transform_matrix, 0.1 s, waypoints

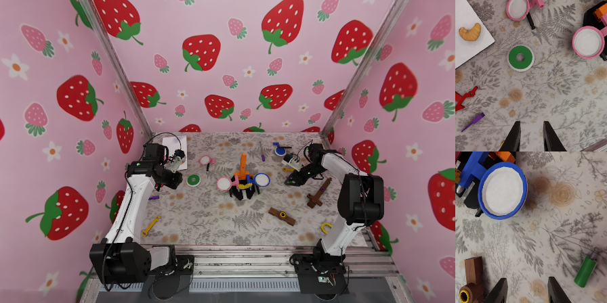R 341 -238 88, 7 54 -84, 71 -62 -34, 41. L 287 276 203, 39 -23 -89, -45 -89 3, 24. Camera -118 62 886, 63 0 -78, -1 -100 -1
right matrix: 0.704 0.707 0.066 0.341 0.569 -0.618 0.543 -0.238 0.424 -0.345 -0.837 0.088; gripper: 0.041
left matrix: 0.803 -0.451 0.390 0.287 -0.391 -0.892 -0.226 0.276 0.450 0.029 -0.893 0.203; gripper: 0.024

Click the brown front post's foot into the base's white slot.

right matrix: 0.858 0.509 0.070 0.325 0.423 -0.776 0.467 -0.260 0.293 -0.371 -0.881 0.089; gripper: 0.040
left matrix: 0.804 -0.448 0.391 0.287 -0.388 -0.893 -0.226 0.276 0.450 0.030 -0.892 0.203; gripper: 0.023
